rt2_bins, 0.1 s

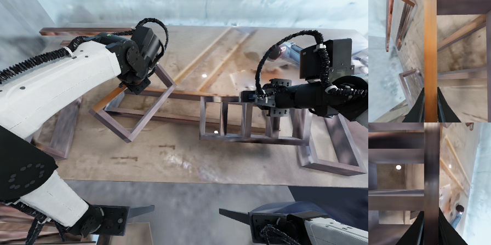R 366 -216 212, 56 29 -78, 81 1 58, 19. L 445 231 208, 52 46 -72, -38 -63 -68, 19. Camera 64 11 570, 50 3 -87, 4 -100 -1

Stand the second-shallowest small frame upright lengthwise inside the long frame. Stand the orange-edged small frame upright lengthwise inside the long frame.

0 131 128 129 128 123 128 255 129 127 128 134 128 116 255
